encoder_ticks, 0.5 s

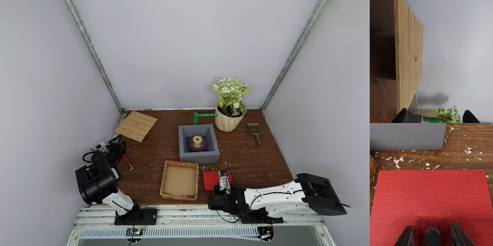R joints 84 74 29 -36 44 78, 134 -122 55, 70 3 -71, 5 -100 0, 46. L joints 38 95 22 69 47 -89, 362 426 162, 98 -18 -5, 5 1 100, 61. Camera -121 62 873, 65 0 -76, -1 -100 -1
3007,2891,2376,1643,2553,2932,46,2479,3126,2297,2832,2587,1040,61

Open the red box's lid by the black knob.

3007,2901,2370,1656,2553,2932,46,2478,3130,2297,2832,2585,1040,62
